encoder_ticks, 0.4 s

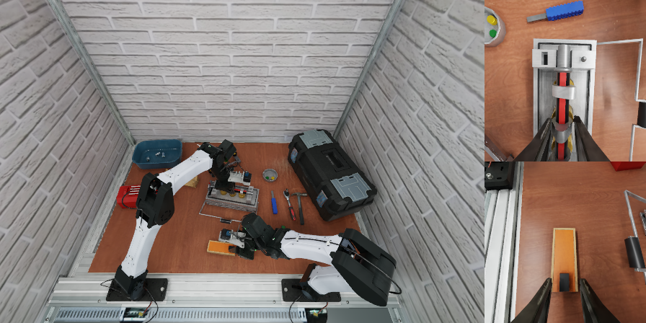R joints 54 75 25 1 -17 -23, 141 -26 56, 12 68 -72, 99 -14 4, 37. L joints -35 133 119 -68 18 63, 371 -19 94, -6 -35 -94, -98 19 -1, 24. Camera -123 -59 886, 64 0 -77, 0 -100 1
2660,2903,2327,2065,1851,1781,37,1648,3557,3406,1279,2256,2767,24

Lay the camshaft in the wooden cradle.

2660,2903,2327,2065,1851,1781,36,1658,3502,3403,1277,2252,2781,0
